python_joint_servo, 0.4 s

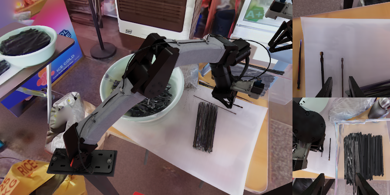R joints 17 100 97 -72 -30 -43, 333 -214 221, 8 54 -84, 90 -40 -18, 50. L joints -58 147 131 -59 27 59, 227 -110 44, -25 -43 -86, -86 51 0, 29. Camera -185 172 574, 63 5 -78, 5 -100 -3
right.servo_j([0.291, 1.747, 1.691, -1.251, -0.521, -0.743])
right.gripper.move(0.050)
left.servo_j([-1.016, 2.564, 2.282, -1.021, 0.463, 1.022])
left.gripper.move(0.029)

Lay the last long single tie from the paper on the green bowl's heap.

left.servo_j([-1.033, 2.595, 2.197, -0.903, 0.456, 1.003])
